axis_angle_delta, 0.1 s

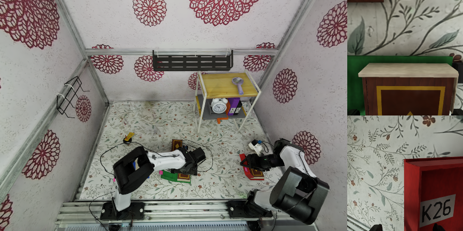R 188 -320 99, 20 50 -84, -2 -86 -52, 51. L 192 1 26, 18 -4 -98, -11 -99 2, 84. Camera -122 64 880, 64 -1 -77, -2 -100 0

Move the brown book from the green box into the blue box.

right position: 0.5 -1.1 -1.3; rotation: -0.99 0.02 -0.15 22.8; gripper: 5.8
left position: -0.1 0.0 -1.2; rotation: 0.73 0.68 -0.06 1.8; gripper: 8.4
